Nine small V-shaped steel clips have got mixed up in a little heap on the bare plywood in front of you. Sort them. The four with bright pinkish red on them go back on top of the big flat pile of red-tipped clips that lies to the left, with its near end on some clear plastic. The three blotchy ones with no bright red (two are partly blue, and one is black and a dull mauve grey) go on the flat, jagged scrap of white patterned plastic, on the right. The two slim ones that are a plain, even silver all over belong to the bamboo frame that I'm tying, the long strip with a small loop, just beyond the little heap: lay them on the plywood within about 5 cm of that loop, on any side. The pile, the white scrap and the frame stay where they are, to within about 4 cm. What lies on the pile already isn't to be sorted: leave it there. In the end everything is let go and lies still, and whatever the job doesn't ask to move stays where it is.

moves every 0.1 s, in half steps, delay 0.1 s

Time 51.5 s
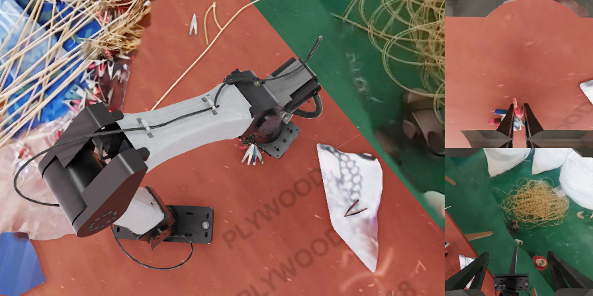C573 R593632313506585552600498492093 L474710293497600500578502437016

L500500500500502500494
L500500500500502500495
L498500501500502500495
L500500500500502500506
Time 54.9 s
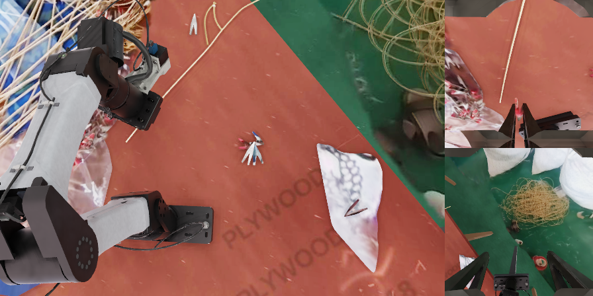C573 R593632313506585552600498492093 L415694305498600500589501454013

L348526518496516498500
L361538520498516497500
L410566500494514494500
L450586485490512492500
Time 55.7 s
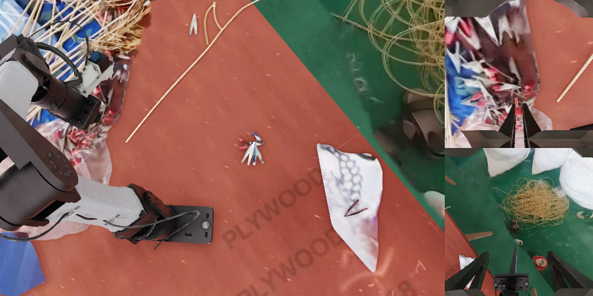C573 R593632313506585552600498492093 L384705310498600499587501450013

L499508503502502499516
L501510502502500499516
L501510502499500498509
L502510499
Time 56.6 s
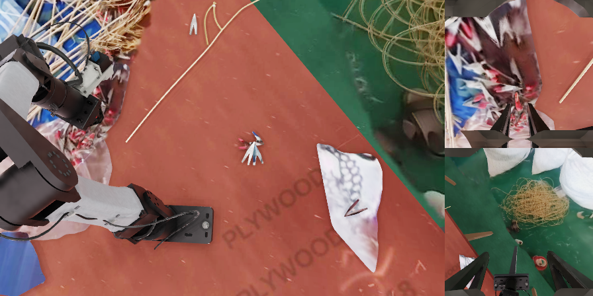C573 R593632313506585552600498492093 L383705310498600500586502449028

L503508498
L502504499
hold
hold
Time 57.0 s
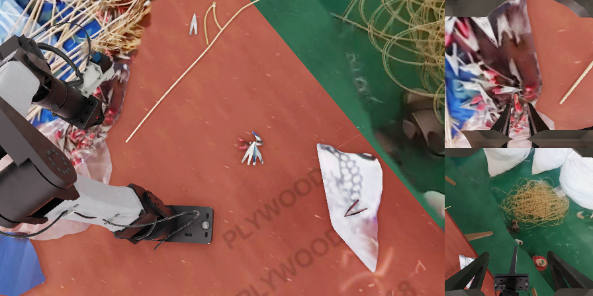C573 R593632313506585552600498492093 L383706310498600499586501449028

L495470510506500501500
L487438520510500505500
L535424513509502504500
L585424503507504503500
L633444493506506501500
L655470487504506500500
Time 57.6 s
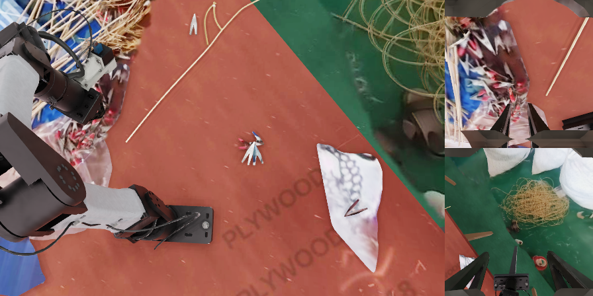C573 R593632313506585552600498492093 L388698311498600500584502446028

L662492463501504497500
L660498453498504497500
L655498442501504497500
L652500434501504497500
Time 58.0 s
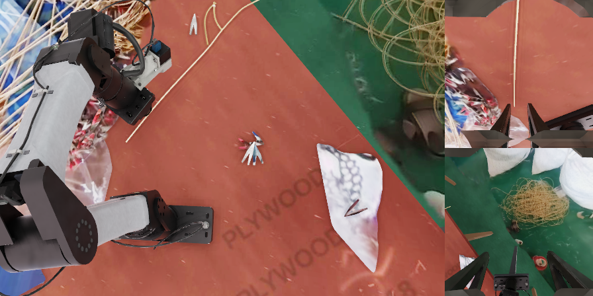C573 R593632313506585552600498492093 L418694309497600502574504433028

L643500419498504497500
L636500411496504498500
L620508405494502499500
L608516401494500502500
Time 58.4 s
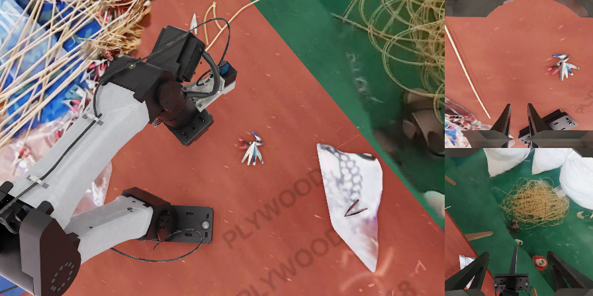C573 R593632313506585552600498492093 L441694300498600503564504423028

L579524412494498502500
L560530426495496503500
L529534453495494503500
L510534467496496505500
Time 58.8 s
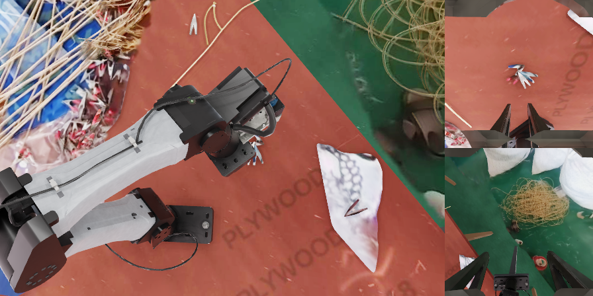C573 R593632313506585552600498492093 L459697286498600502555502417028

L495524482498494504500
L493514485
L492508488
L494508490
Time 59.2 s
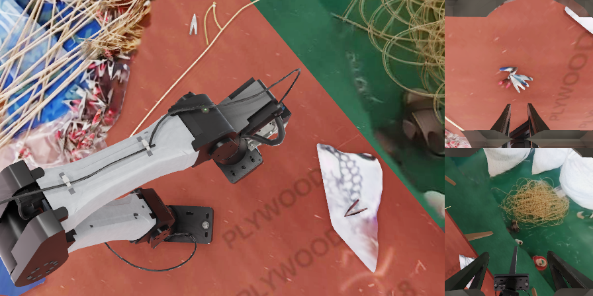C573 R593632313506585552600498492093 L460699284498600501556502417028

L492508491
L492508491
L493506493
L497502495
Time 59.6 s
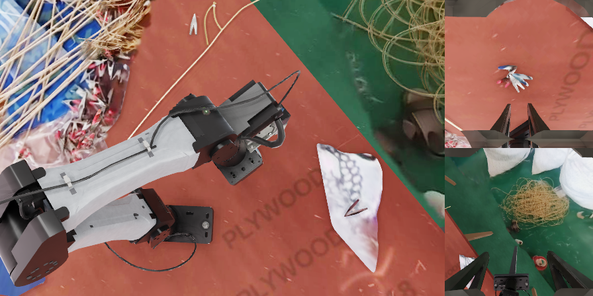C573 R593632313506585552600498492093 L460700283497600501557502418028

hold
hold
hold
hold
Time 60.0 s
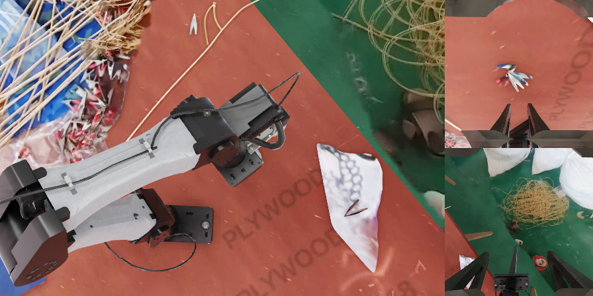C573 R593632313506585552600498492093 L459701282496600500558502418028

L501514502
L501528502
L497536499
L493536497
L492526495
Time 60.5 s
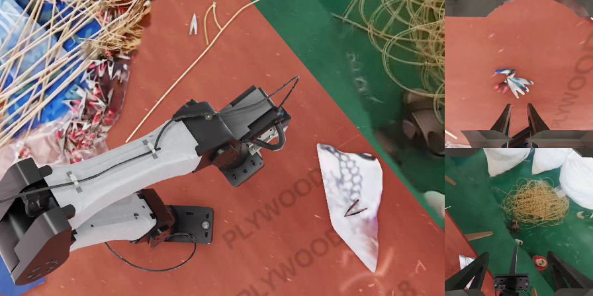C573 R593632313506585552600498492093 L460704283499600502558502418028

L495514496
L497506499
L500504500
L500504500
L498504501
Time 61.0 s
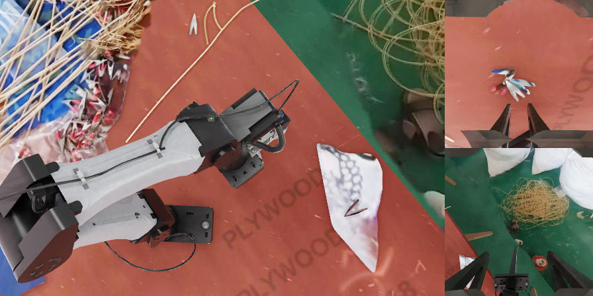C573 R593632313506585552600498492093 L460706282498600501558502418028

L500514500
L501522502
L496522498
L492514495
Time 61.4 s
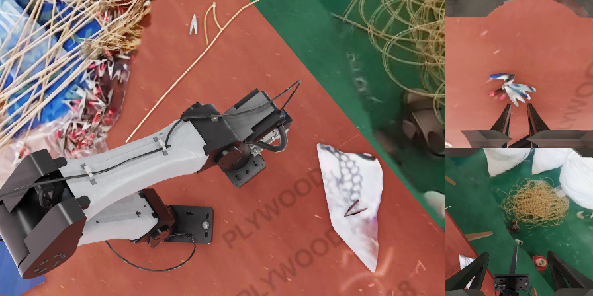C573 R593632313506585552600498492093 L460709283498600501558502418028

L496506498498500501495
L497504499500500500495
L497504499498500501492
L497502499498500501492
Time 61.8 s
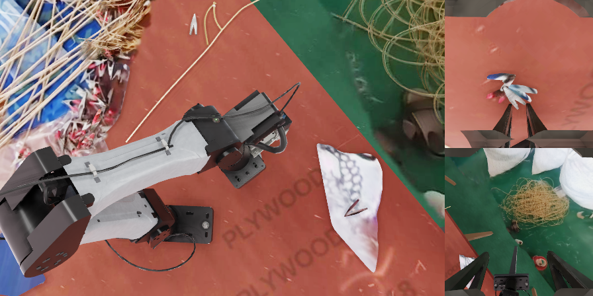C573 R593632313506585552600498492093 L460710282497600501558502418022

L497502499498500501492
L497500499500500500492
L497500499500500500495
L497500499500500500495
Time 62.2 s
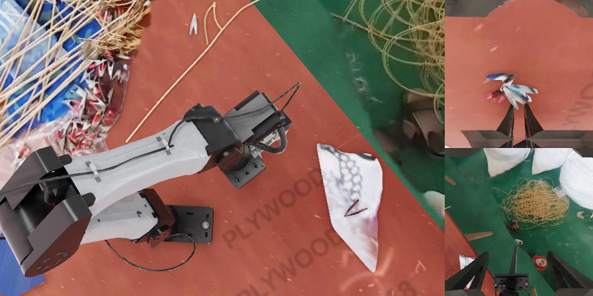C573 R593632313506585552600498492093 L460710282497600501558502418017

L510484508502500496506
L521466515506500491500
L521438515506500491500
L524410515507500488500
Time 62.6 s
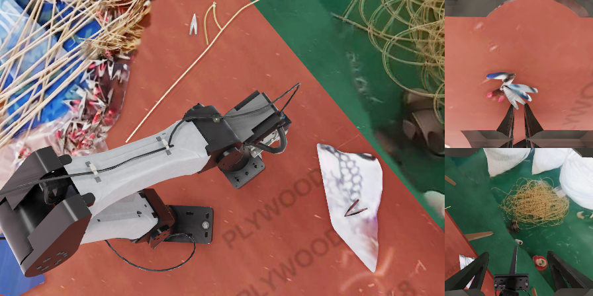C573 R593632313506585552600498492093 L459709282496600500558502418017

L517408513506500491500
L507418503502500496500
L504446502
L513466509505500492500
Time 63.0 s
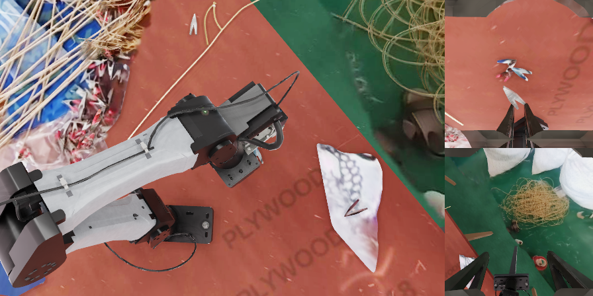C573 R593632313506585552600498492093 L458699281494600499558502418017

L517476513506500491500
L516476511506500491500
L516476511506500491500
L516476511506500491500
L513482509505500492500
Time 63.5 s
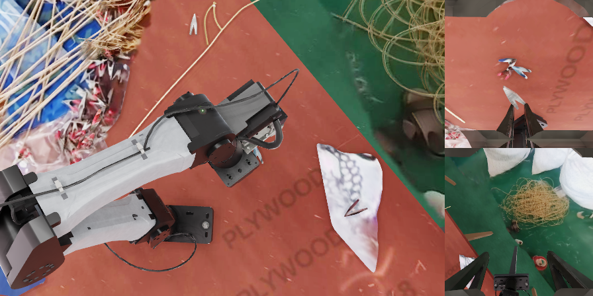C573 R593632313506585552600498492093 L459696282495600500558502418017

L508490505
L503496501
hold
hold
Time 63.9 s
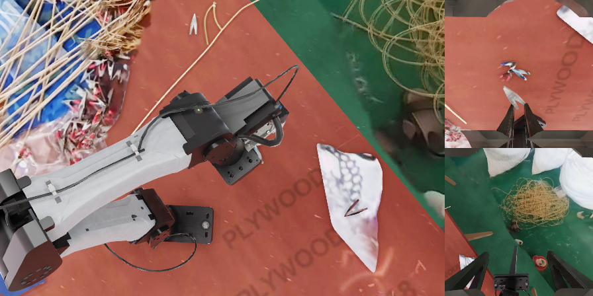C573 R593632313506585552600498492093 L460695283498600501558502418017

hold
L495502522498500501500
L489506542496502505500
L483510592496506505500
L476514627494514506500
L469514652495520503500
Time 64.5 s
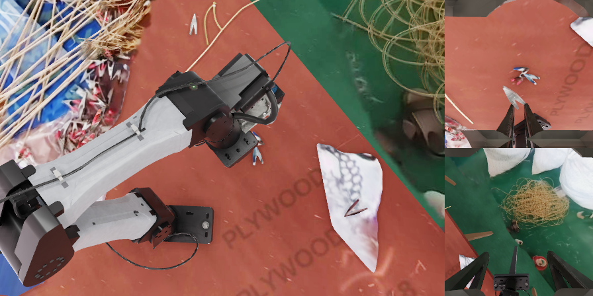C573 R593632313506585552600498492093 L459694289497600501560502420017

L471514663498528501500
L473518666497532499500
L473520666497532499500
L474542649496530500500
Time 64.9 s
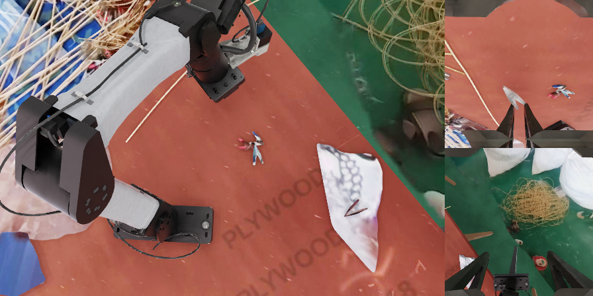C573 R593632313506585552600498492093 L454694321497600500556501417017

L475562628496528500500
L476592567490524504500
L478610521488518503500
L484592494488512503500
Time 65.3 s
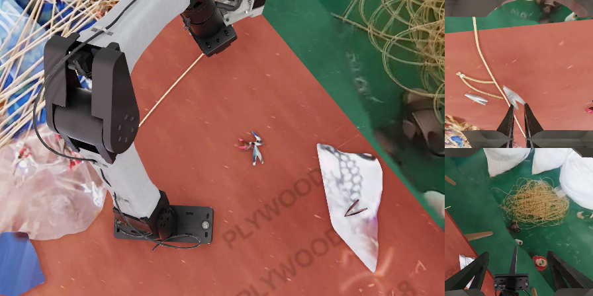C573 R593632313506585552600498492093 L451701340498600500549501413017

L483576480486508504500
L491542489492506503500
L500516504500504500500
L499512503500504500514
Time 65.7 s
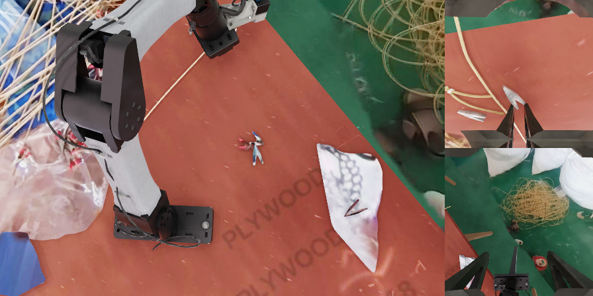C573 R593632313506585552600498492093 L451708342498600500544501410017

L499512503500502500509
L499512503
L498512501
L498512501
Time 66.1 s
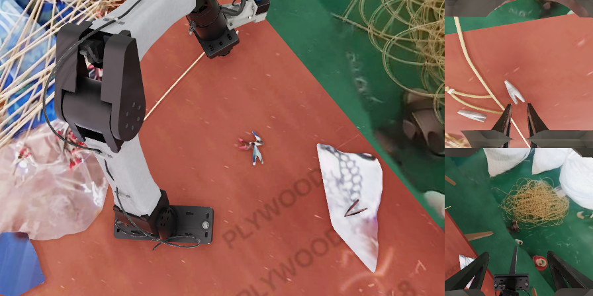C573 R593632313506585552600498492093 L451708342498600500544501410026

L498512501
L498512497
L497512495
L497512495
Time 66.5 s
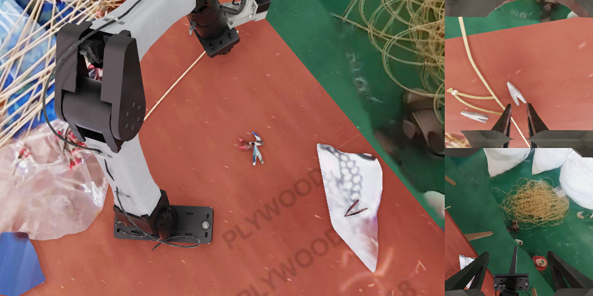C573 R593632313506585552600498492093 L451708343498600501544502410026

L496512493
L496512493
L496510493
L497508495
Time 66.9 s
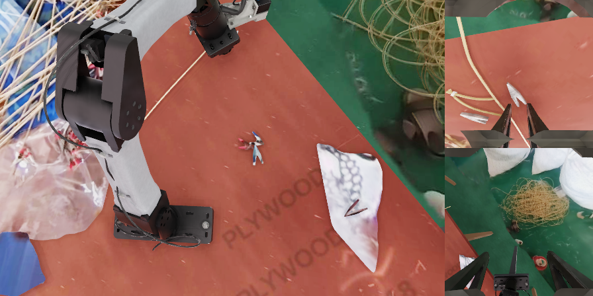C573 R593632313506585552600498492093 L451709343498600501543502410026

L497506495
L497504495
L498502497
hold
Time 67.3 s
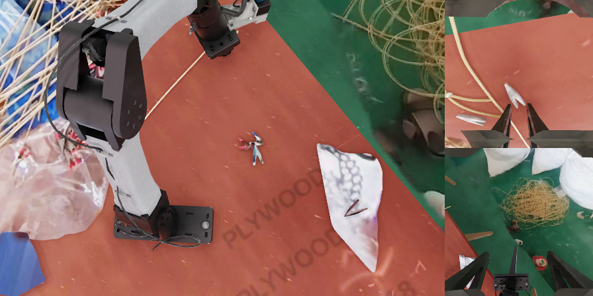C573 R593632313506585552600498492093 L451710343498600500543501410026

hold
L503464512506500498500
L508428523512500497500
L514404481510486496500
L523386443510474496500
L537400394511448495500
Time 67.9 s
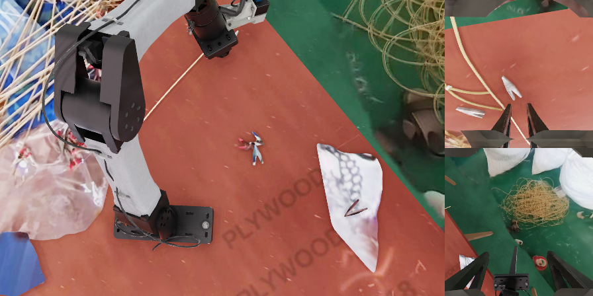C573 R593632313506585552600498492093 L450705340497600498546499411026

L553430360510430496500
L556464339505410497500
L553478338502392496500
L548484348504380495500
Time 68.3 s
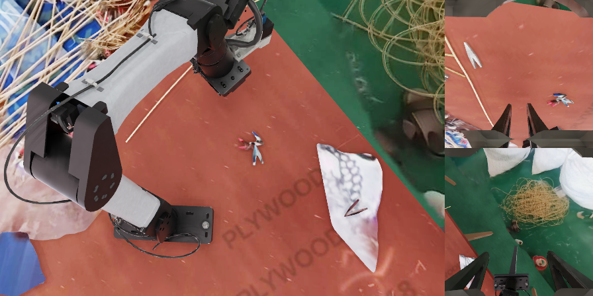C573 R593632313506585552600498492093 L457696316496600498569501427026

L548486360506374494500
L541498386506376494500
L535508406506380494500
L522518441502396496500
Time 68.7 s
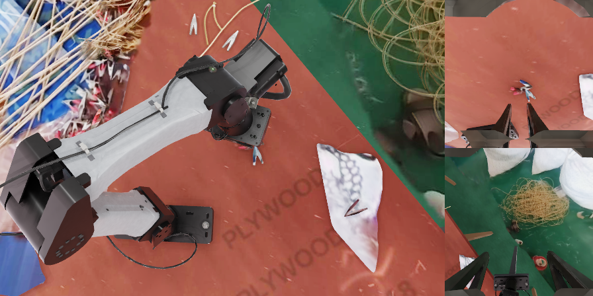C573 R593632313506585552600498492093 L464697292496600498596504471026

L511522465502412499500
L506510484502440499500
L505500490502466499500
L506496494502482499500
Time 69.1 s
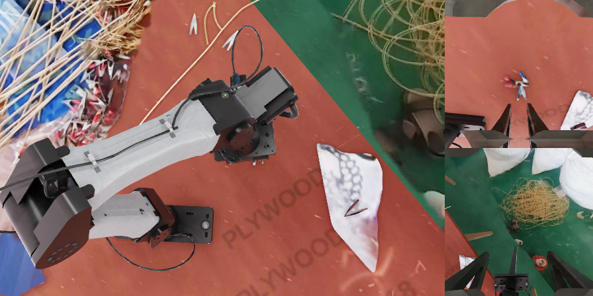C573 R593632313506585552600498492093 L466701287496600497599504509026

L504496495502492499500
L504496495
L504496495
L505496497
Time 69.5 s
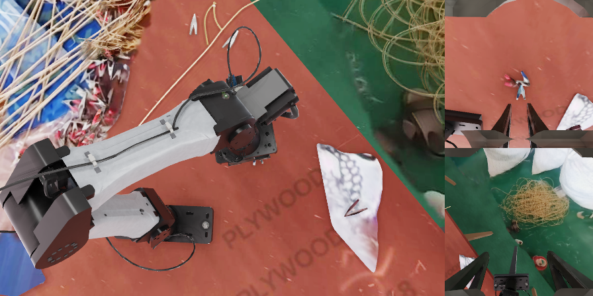C573 R593632313506585552600498492093 L467701286496600497599504514026

L503496498
L503496501
L501496502
L501496502
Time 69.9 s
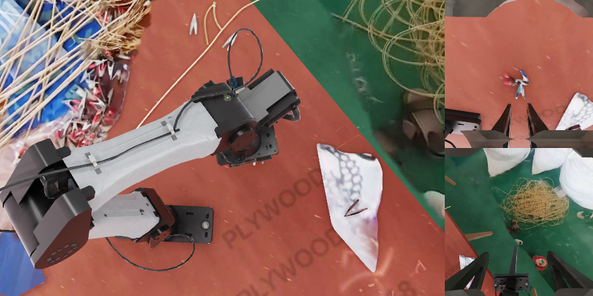C573 R593632313506585552600498492093 L467701286496600497599504515026

L501496502
hold
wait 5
L500516500
L501534502
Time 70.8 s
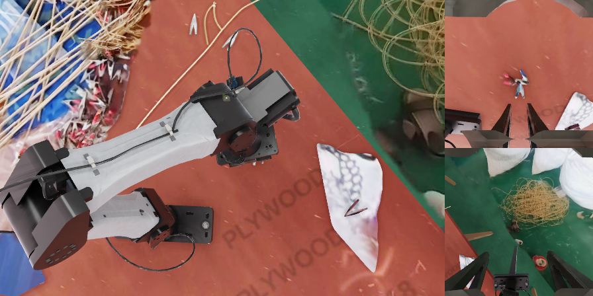C573 R593632313506585552600498492093 L467701286497600498599503515026

L497542499
L490546495496500505500
L488536493495500508500
L490524495495500508500
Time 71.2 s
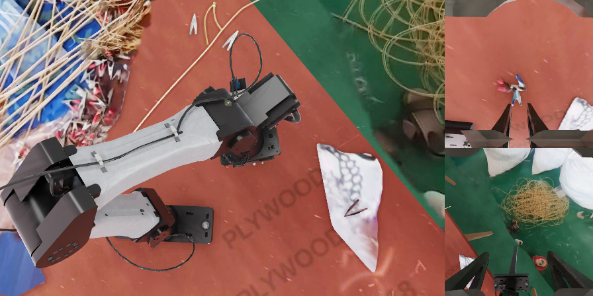C573 R593632313506585552600498492093 L468705287500600499599500515026

L492516495497500507500
L493514497
L493514497
L493514497
L494520499
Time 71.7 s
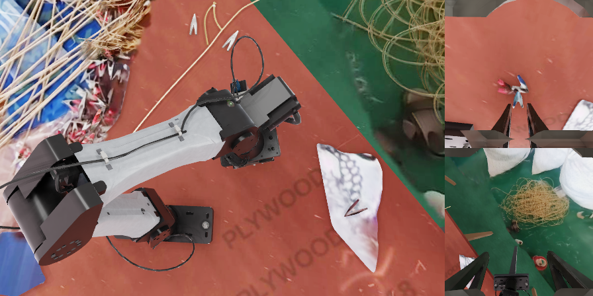C573 R593632313506585552600498492093 L468706286498600498599502515026

L494524499
L494520499
L494512499
L497506499500500500495
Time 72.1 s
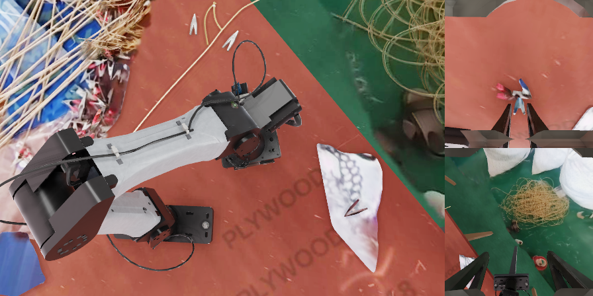C573 R593632313506585552600498492093 L467709286497600498599503515026

L498504501500500500495
L497502499500500500492
L498502501500500500492
L498502501500500500492
